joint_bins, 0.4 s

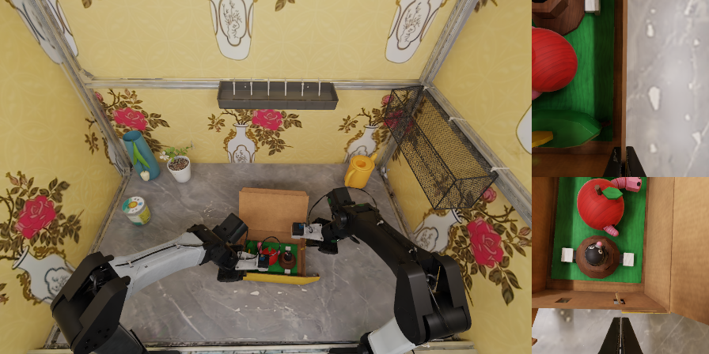R joints 10 93 64 -48 -26 -76, 307 -175 95, 11 46 -88, 99 -4 10, 0. L joints -42 96 63 -41 16 52, 226 39 66, -1 -37 -93, -100 9 -2, 2. Camera -68 -16 845, 66 -2 -75, -2 -100 1

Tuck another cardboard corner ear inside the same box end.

125 96 107 112 127 123 0 128 129 130 127 127 132 0
